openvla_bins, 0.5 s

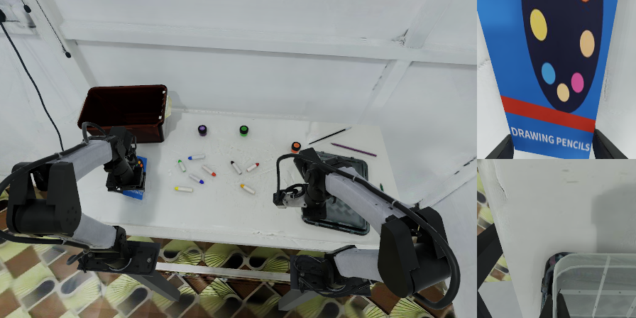R 217 165 838, 4 55 84, 11 -83 54, 2. L -353 103 903, -3 55 84, 100 -5 7, 63. Camera 850, 1 -55 -84

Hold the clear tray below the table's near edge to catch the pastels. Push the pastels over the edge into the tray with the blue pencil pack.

90 135 123 130 92 65 0 131 124 132 127 166 187 157
